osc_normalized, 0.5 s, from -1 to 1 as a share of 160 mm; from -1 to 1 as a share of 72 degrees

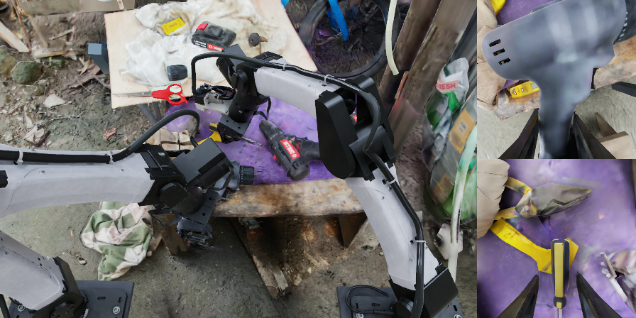R 429 32 16, 11 31 -95, 94 -35 -1, 48. L 203 88 46, 30 -10 -95, -35 -94 -1, 43. Camera -117 -5 703, 56 1 -83, 2 -100 0

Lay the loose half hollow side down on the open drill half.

[0.003, 0.004, 0.001, 0.000, 0.000, 0.001, 0.38, -0.001, -0.001, -0.002, -0.003, -0.003, 0.000, -0.21]
